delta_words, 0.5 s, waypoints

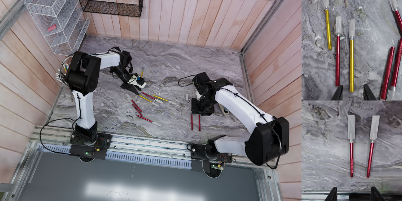R 254 751 333, -1 100 0, 99 1 -11, 39. L -53 797 487, 58 75 -33, -52 3 -85, 26. Camera 850, 2 88 47, 100 -2 0

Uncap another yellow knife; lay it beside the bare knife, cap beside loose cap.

R right 0 open 1 L right 5 down 11 near 10 tipnear 3 cw 1 tipright 1 open 1
